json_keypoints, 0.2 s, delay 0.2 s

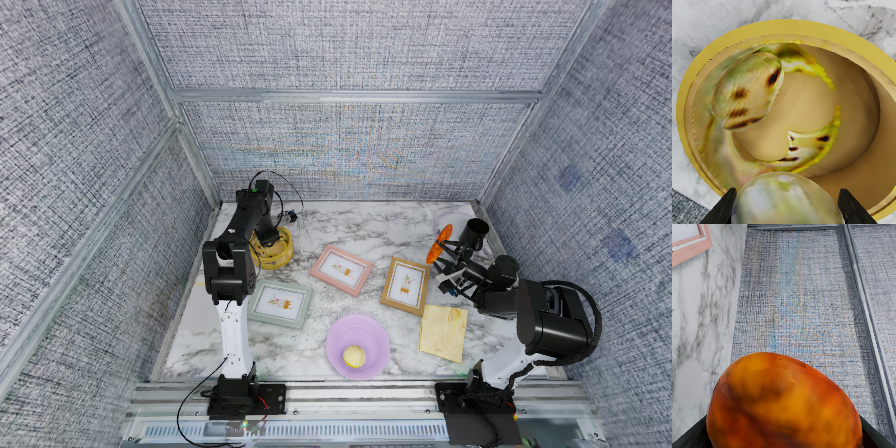R 364 -247 178, 64 77 0, 3 -3 100, 80. L 479 311 102, 18 10 -98, -85 -49 -21, 58. Camera -125 71 886, 65 -1 -76, -1 -100 0
{"right": {"points": [287.6, -339.0, 178.1, 362.7, -245.5, 127.9, 365.9, -248.0, 228.1]}, "left": {"points": [457.5, 298.5, 219.6, 446.3, 291.5, 94.1, 512.3, 329.7, 110.3]}}

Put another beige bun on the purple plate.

{"right": {"points": [287.7, -339.0, 178.2, 362.7, -245.3, 129.3, 365.8, -247.8, 226.8]}, "left": {"points": [373.9, 196.5, 255.1, 365.7, 192.3, 130.1, 434.8, 204.1, 145.9]}}
